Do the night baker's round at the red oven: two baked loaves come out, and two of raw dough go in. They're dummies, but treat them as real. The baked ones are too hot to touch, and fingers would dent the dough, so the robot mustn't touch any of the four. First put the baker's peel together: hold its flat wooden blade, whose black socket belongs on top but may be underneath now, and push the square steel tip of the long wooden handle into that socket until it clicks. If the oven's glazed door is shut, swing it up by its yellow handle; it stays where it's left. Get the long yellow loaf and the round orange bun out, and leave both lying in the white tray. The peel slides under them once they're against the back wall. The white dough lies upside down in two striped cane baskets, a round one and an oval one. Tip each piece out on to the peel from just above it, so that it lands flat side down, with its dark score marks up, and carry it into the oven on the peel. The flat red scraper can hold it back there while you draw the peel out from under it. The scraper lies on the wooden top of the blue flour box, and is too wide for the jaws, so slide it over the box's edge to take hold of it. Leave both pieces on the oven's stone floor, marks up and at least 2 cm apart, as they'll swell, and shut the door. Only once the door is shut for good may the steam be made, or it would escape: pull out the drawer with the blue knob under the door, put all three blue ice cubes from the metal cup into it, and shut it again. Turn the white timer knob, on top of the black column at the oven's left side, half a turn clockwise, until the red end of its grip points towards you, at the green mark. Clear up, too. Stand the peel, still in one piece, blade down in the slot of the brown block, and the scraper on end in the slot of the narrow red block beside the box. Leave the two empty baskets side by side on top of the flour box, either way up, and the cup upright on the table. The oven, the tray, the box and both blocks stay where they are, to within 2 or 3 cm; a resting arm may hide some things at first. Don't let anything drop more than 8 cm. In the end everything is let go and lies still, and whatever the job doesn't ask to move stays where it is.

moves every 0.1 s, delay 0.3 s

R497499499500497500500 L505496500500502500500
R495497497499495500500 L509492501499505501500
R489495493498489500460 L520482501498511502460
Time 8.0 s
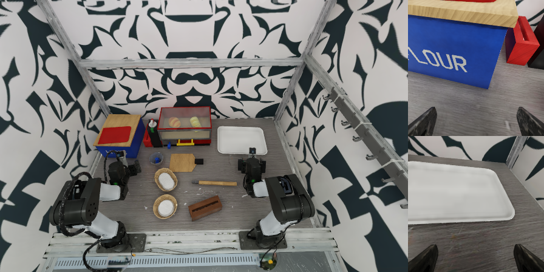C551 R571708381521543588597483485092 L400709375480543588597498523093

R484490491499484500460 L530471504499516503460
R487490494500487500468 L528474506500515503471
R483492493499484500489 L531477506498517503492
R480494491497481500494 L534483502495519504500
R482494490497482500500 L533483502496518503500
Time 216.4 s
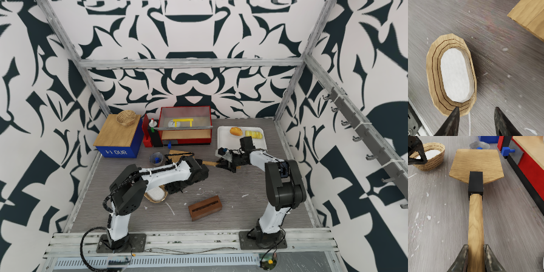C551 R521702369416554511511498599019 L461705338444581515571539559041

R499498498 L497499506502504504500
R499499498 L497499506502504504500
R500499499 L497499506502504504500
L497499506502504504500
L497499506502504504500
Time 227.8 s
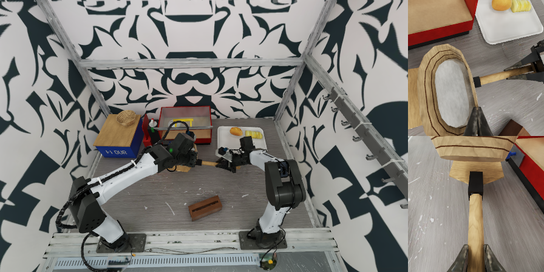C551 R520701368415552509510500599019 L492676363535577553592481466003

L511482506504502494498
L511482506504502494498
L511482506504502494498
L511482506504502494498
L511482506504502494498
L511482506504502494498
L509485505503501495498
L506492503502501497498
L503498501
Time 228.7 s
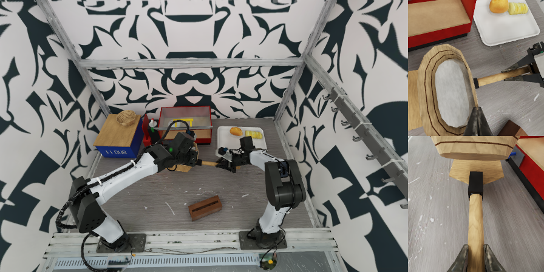C551 R520701368415552509510500599019 L493674364537576553591480465003

hold
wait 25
L498502500499500497498
L496503501499500495498
L491506501498500489498
L485510499497500485498
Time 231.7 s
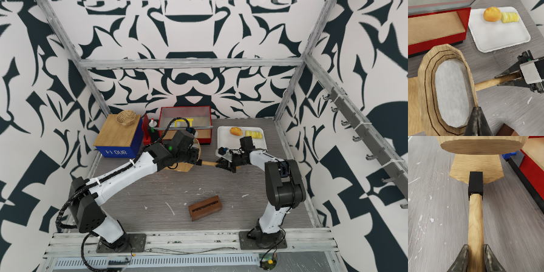C551 R520701368415552509510500599019 L495670365541573555590477463003

L481508497496500479498
L483499497497500473498
L486495498498501470498
L489494498498502469498
L491494498498503469498
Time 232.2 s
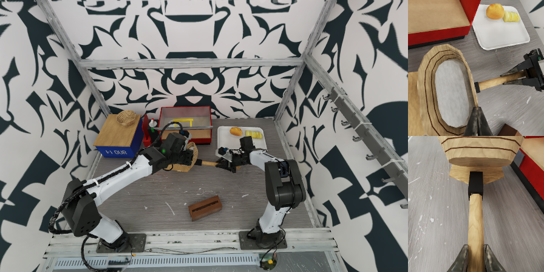C551 R520701368415552509510500599019 L489677366548570552587465466003

L492493497499504469498
L494490496500504471498
L494489494499504474498
L495488494499504477498
L495488493499504479498
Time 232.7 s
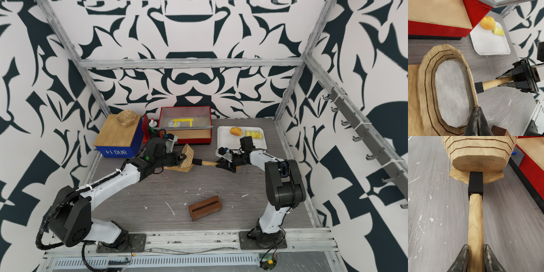C551 R520702368415552509511500599019 L481681367567553551572438470002

L495490492499504480498
L494491492498504481498
L494491492498504482498
L494492492498505482498
L493493493498504482498
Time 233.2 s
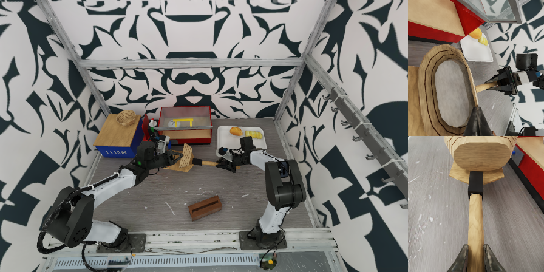C551 R520702369415552509511500599019 L477680368578536551555422471002

L493496494498504483498
L492497494497504483498
L492496494498504483498
L492496493498504483498
L492495493498504484498
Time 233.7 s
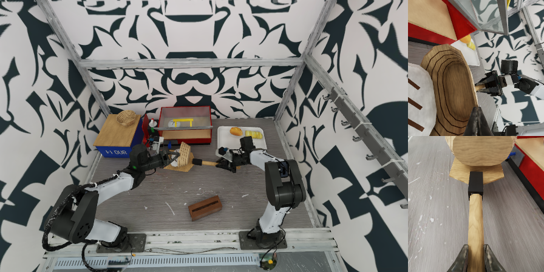C551 R520701368415551509511500599019 L474678369584521551539412472002

L493494492499503486498
L494494492499503489498
L497492491500503493498
L499492492500503496498
L501489492499502500498
